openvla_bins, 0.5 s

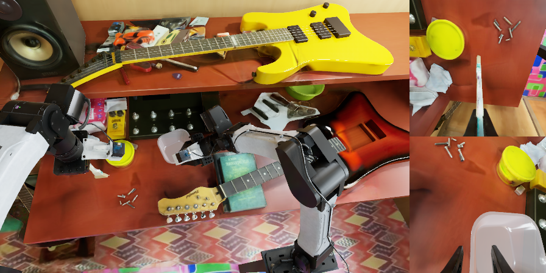R -74 72 814, -78 38 50, -39 -91 9, 35. L -314 69 632, -14 40 91, 11 92 -38, 7. Camera 794, 6 -50 -87

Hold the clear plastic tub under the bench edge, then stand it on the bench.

127 129 130 130 127 129 97 128 128 128 128 128 128 0
